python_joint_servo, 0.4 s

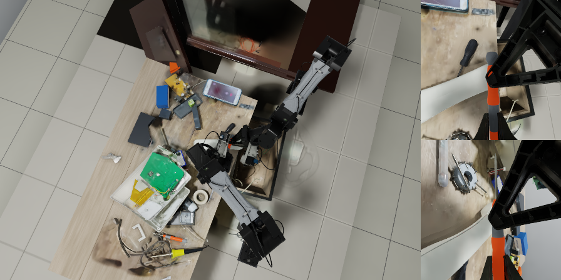R joints 73 93 50 1 36 -47, 216 19 117, 74 39 -54, 58 2 81, 12. L joints -33 97 69 -50 39 51, 226 66 117, -21 -61 -76, -97 5 23, 11. Camera 215 264 1153, 8 -21 -97, -94 -34 -1
right.servo_j([1.275, 1.615, 0.866, 0.011, 0.636, -0.817])
right.gripper.move(0.012)
left.servo_j([-0.577, 1.695, 1.203, -0.872, 0.676, 0.882])
left.gripper.move(0.011)

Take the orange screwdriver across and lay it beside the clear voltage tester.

right.servo_j([1.275, 1.615, 0.866, 0.012, 0.636, -0.817])
right.gripper.move(0.034)
left.servo_j([-0.566, 1.689, 1.200, -0.882, 0.679, 0.897])
left.gripper.move(0.004)
